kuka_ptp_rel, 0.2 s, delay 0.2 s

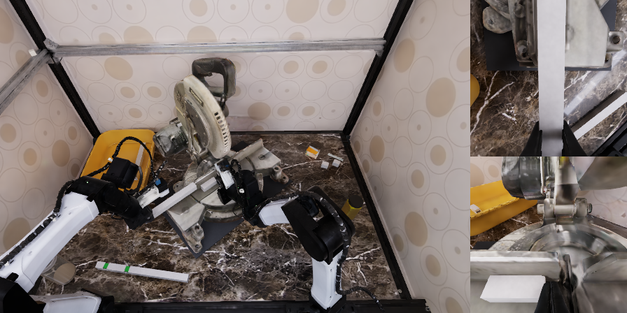R joints 34 109 50 39 -6 -2, 412 -6 109, 72 60 -34, 64 -77 -1, 0. L joints -17 74 62 -62 9 31, 248 200 157, 21 -24 -95, -76 -65 -1, 20. Camera -129 -65 882, 64 0 -77, -1 -100 -1

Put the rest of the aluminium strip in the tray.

L: PTP_REL {A1 3.19, A2 -1.65, A3 0.25, A4 -1.04, A5 -0.92, A6 -3.58}
L: GRIP(0.0)
